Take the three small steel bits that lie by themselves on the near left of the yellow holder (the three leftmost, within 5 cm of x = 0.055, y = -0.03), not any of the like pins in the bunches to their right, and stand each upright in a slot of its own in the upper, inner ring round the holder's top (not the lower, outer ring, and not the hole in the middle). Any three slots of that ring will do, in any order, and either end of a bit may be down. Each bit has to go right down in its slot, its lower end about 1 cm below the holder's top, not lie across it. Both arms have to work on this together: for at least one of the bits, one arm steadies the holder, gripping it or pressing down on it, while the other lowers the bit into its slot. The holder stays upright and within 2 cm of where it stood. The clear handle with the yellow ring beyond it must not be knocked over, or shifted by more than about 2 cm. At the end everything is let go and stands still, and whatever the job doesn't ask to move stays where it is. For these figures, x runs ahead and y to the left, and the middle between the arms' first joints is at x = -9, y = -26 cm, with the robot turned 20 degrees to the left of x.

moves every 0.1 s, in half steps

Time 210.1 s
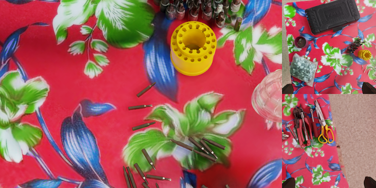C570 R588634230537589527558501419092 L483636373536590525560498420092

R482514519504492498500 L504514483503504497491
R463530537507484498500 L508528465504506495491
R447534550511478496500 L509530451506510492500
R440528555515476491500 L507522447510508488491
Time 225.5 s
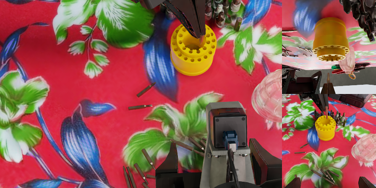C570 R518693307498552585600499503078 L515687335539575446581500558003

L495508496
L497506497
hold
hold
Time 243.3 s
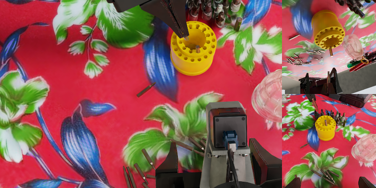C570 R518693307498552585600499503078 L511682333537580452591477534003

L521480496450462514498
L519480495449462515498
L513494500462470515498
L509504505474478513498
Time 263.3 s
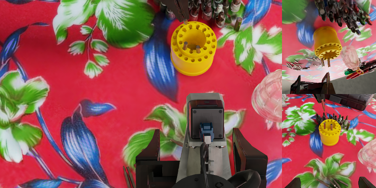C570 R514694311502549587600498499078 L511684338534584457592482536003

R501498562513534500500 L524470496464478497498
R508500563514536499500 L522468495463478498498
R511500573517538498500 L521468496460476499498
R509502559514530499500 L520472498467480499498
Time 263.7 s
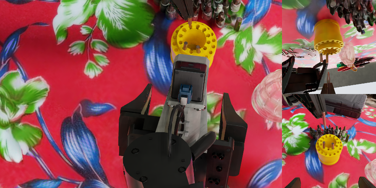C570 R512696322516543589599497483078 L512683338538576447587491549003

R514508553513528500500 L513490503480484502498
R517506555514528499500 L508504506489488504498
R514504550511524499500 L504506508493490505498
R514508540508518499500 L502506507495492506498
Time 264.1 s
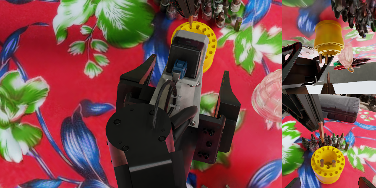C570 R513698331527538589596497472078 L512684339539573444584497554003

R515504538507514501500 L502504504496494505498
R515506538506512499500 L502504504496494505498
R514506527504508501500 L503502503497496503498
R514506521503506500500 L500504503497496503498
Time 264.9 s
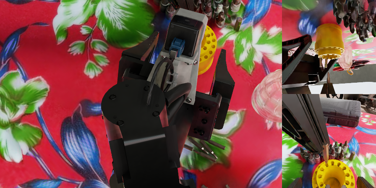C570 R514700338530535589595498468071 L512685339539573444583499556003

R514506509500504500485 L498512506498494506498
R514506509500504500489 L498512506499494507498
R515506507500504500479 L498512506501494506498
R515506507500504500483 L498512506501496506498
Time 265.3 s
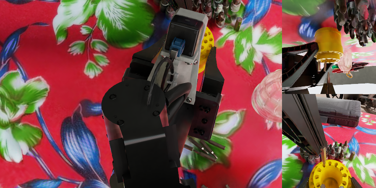C570 R514700338531535589595498468051 L512687340539574445582500557003

R515506507500504500492 L497508503498496506498
R512506507500504500493 L499506504499496504498
R512506507500504500493
R512504504
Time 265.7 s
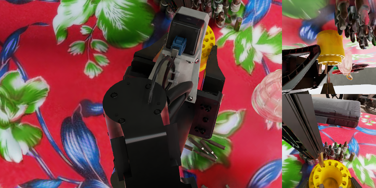C570 R514700339531535589595498468050 L511688340538574445582501557003

R510504503
R510506503
R510506503
R510504503
R510506503
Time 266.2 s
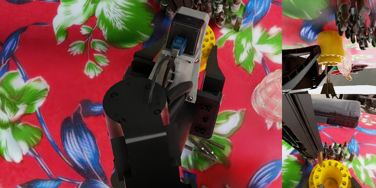C570 R514700339531535589595498468050 L511688341538574445581502558003

R510506503
R510506503
R510506503
R510506503
R509506502
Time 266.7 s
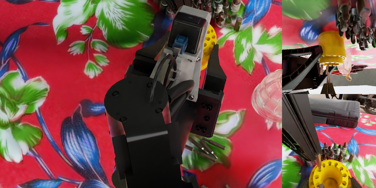C570 R515700339531534589594498467050 L511688341538574445581502559003

R507506501
R506504499
R504504498
R503504500
R503504500
R503504500
R501504498
R501506498
R501504498
R501504498
R501504498
R501502498 L500502503
R500500500 L502508507
L502510510
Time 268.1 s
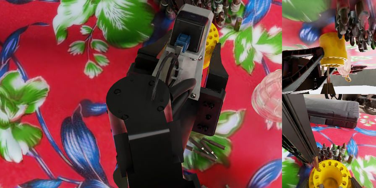C570 R515700339532534588594498467050 L511689341538574445581503559003

L501512511
L502506507
L502500504
L502496501
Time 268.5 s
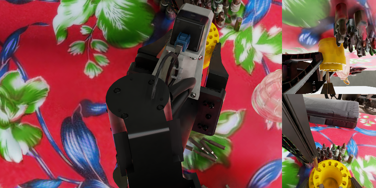C570 R515700340532534588594498466050 L511690342538574445580503560003

L502496501
L502496501
L502496501
L502496501
L502496501
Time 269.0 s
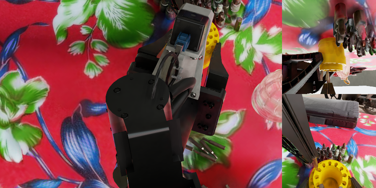C570 R515700340532535588594498466050 L511690342538574445581503559003

L502496501
L503496500
L503498500
L502498501
L503496500
L503500503
L503502503
L503502503
L503502503
L503502503
L503502503
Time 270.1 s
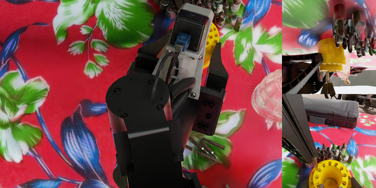C570 R515700340532535588594498466050 L511691342538574445581502559003

hold
hold
hold
hold
L502498501
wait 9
L501504498
L501508498
L500508497
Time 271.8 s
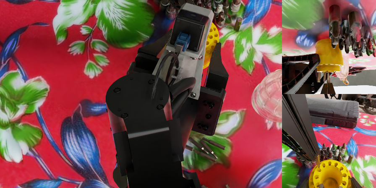C570 R515700340532535588594498466050 L512691343538574445581501559003

L498506496
L495506496
L495506496
L497506495
L497506495
L495506496
L495506496
L497506495
L497504495
L497504495
L497504495
L495504496
L495500496
L497496495500500500498
L497496495
L495496496
L497496495
L497496495
L497496495
L497496495
L495496496
L495496496
L495496496
L495496496
L495496496
L495496496
L497496497
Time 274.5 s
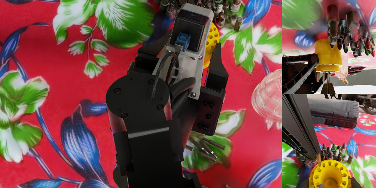C570 R515700340532535588594498466050 L512691343539574446581500559003

L497498497
L498500496
L497500497
L495500496
L497500495
L497500497
L495502493
L493500492
L493502492
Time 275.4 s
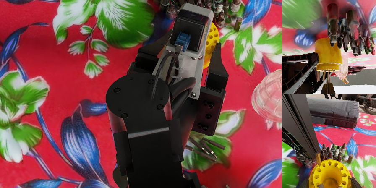C570 R515700340532535588594498466050 L512690343539574446581500559003

L493502492
L493504492
L493502492
L495502493
L495502493
L495502493
L495502493
L495502493
L495502493
L497502495
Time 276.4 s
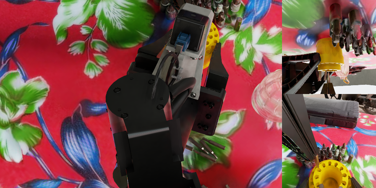C570 R515700340532535588594498466050 L512690343539574446581500559003

L498502496
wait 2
L498506499
L500512500
L500512500
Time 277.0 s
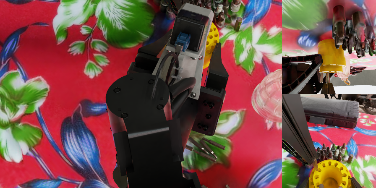C570 R515700340532535588594498466050 L511691342539574446581501559003

L503508500
L503506500
L502506501
L502506501
L502506501
L502506501
L502506501
L502506501
L502506501
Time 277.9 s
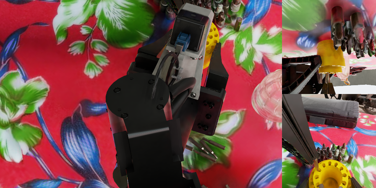C570 R515700340532535588594498466050 L511691342539574446581500559003

L500506500
L501506498
L501506498
L500506500
L498504499
L498510499
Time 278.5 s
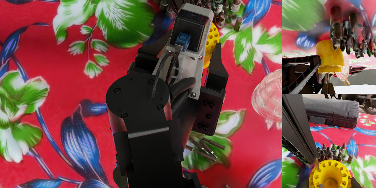C570 R515700340532535588594498466050 L512691343539574446581500559003

L498516499
L498516499
L500516497
L498516499
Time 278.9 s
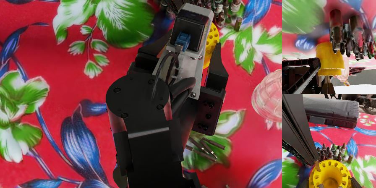C570 R515700340532535588594498466050 L512692343540574447581499559003

L498514499
L498514499
L498512499
L498512499
L498512499
L498512499
L498512499
L498512499
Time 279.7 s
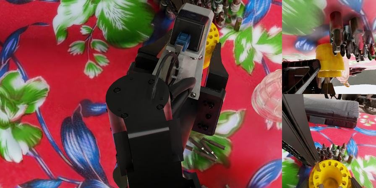C570 R515700340532535588594498466050 L512693343540574446581499559003

L498510499
L500506500
hold
hold
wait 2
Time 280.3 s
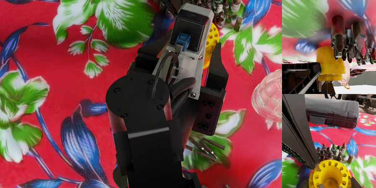C570 R515700340532535588594498466050 L511694343539574446581500559003

R500500500500500500525 L500500500500500500517
R500500500500500500525 L500500500500500500517
R500498500503500500514 L500502500500500500512
R499496502
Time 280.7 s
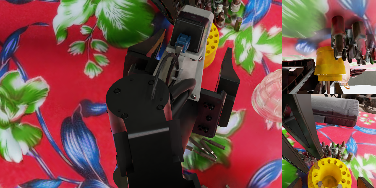C570 R515701339532536588594497466074 L512694343539574446581500559019

R499496502
R499494504
R493466492 L499466517504502495500
R488438477 L498432534506504492500
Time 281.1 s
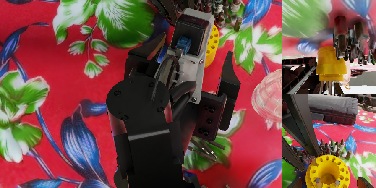C570 R516701338533536587594497466074 L511694342538574445581501559019

R481414459 L498412547515504497500
R471392453513498503500 L499406558526504500500
R470410460512498504500 L495424547526504503500
R478444470509500505500 L496440540524502502500
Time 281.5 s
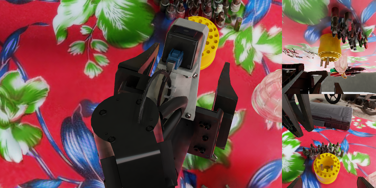C570 R513690330533536588594496467074 L509683348532579448581506558019

R486470479506502505500 L495452535521502499500
R488476483505500504500 L495456529518502497500
R486472486507500503500 L497456526517500495500
R486464489507500503500 L497456523515500497500
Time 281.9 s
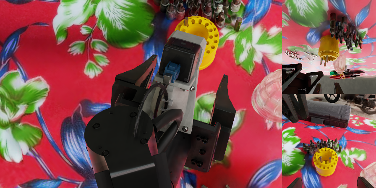C570 R513690327533537587594495466074 L508681350530582451581506559019

R486464489507500503500 L497454523515500497500
R488464490509500505500 L497456523515500497500
R489470494509500505500 L499460520514500496500
R488474498507498503500 L502464517511500493500
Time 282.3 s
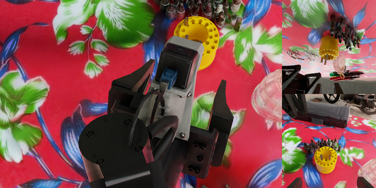C570 R512688325534536587594495466074 L507679351527584453581507559019

R489476501507498503500 L501468514511500493500
R490474502507498503500 L503468513509500492500
R490474502507498503500 L501468511509500492500
R490474502507498503500 L501468511509500492500
R490474502507498503500 L501468511509500492500
R490474502507498503500 L501468511509500492500
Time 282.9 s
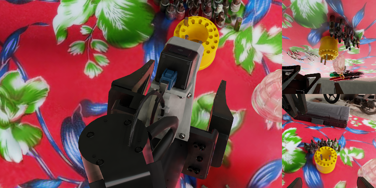C570 R512688325533536587594496466074 L507679352527584453581507559019

R490476502507498503500 L501468511509500492500
R493484502505500504500 L501468511509500492500
R496492502 L502472510508500493500
R496496502 L502484507505502494500
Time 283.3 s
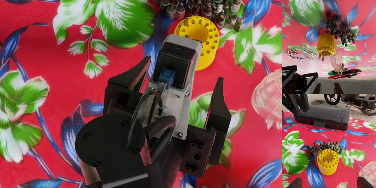C570 R511686325533535588594497466074 L508675353530585456580502559019

R497496503 L500496503
R499496502
R499496502
R499496502
R499496502
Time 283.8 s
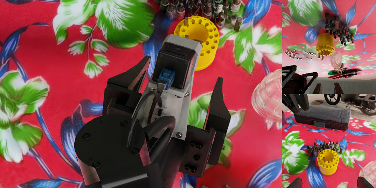C570 R511686325533535588594498466074 L508675353530585456581501559019

R499496502
R499496502
R499496502
R500496503
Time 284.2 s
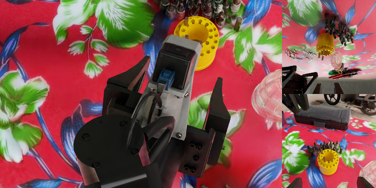C570 R511686325533535588594498466074 L508675353530585456581501559019

R500496503
R500496503
R500496503
R500496503
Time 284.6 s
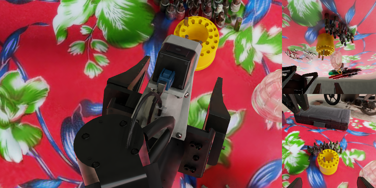C570 R511686325533535588594498466074 L508675353530585456581501559019

R500496503
R500496503
R500496503
R500496503
